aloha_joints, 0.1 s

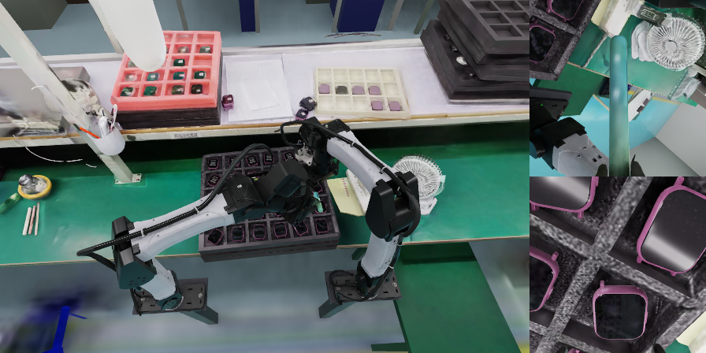R joints 22 104 92 -78 0 -9, 308 -172 140, 0 0 -100, 53 -85 0, 46. L joints -68 93 92 -41 5 -110, 165 -129 279, 22 -72 -66, 56 -46 69, 11. Camera -155 7 934, 53 -1 -85, -5 -100 -2
[-1.180, 1.626, 1.612, -0.720, 0.079, -1.923, 0.12, 0.388, 1.813, 1.605, -1.369, 0.004, -0.157, 0.50]

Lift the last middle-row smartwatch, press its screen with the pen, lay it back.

[-1.180, 1.626, 1.612, -0.720, 0.079, -1.923, 0.00, 0.375, 1.802, 1.545, -1.309, 0.005, -0.166, 0.49]
